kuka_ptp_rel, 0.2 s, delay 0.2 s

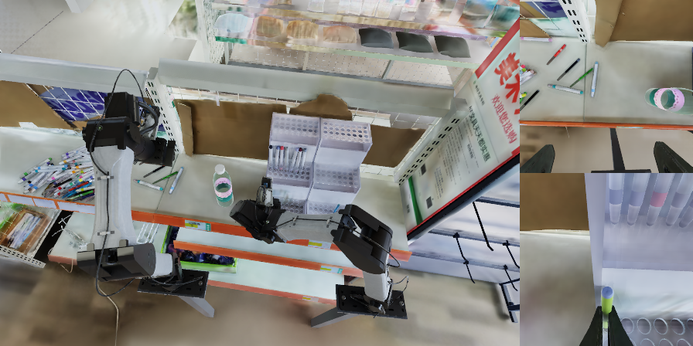R joints 69 114 70 -14 57 50, 290 40 89, 89 -4 -45, -3 -100 5, 6. L joints 13 77 99 -85 5 13, 273 357 300, 45 1 -89, -2 -100 -2, 89. Camera -157 44 926, 54 3 -84, 9 -100 2

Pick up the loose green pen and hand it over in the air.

R: PTP_REL {A1 0.51, A2 -2.86, A3 1.77, A4 -2.66, A5 1.55, A6 -1.27}
R: GRIP(0.0)
L: PTP_REL {A1 1.90, A2 8.28, A3 -1.18, A4 2.45, A5 -0.91, A6 14.20}
L: GRIP(69.4)
